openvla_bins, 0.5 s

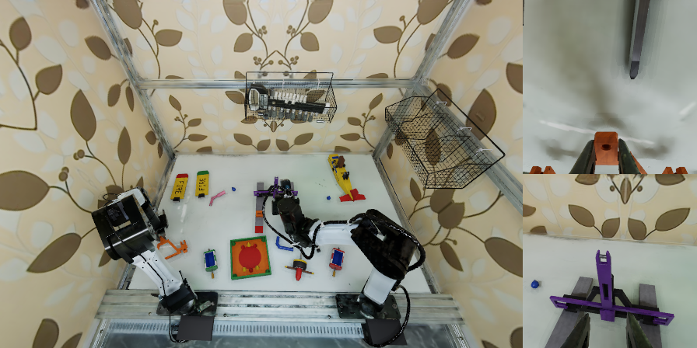R 78 75 868, -15 -56 81, 99 -10 10, 29. L -409 260 880, 9 75 66, 90 -34 28, 18. Camera 871, -2 -64 -77

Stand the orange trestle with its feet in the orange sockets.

142 136 131 105 98 105 92 142 82 120 147 121 167 0
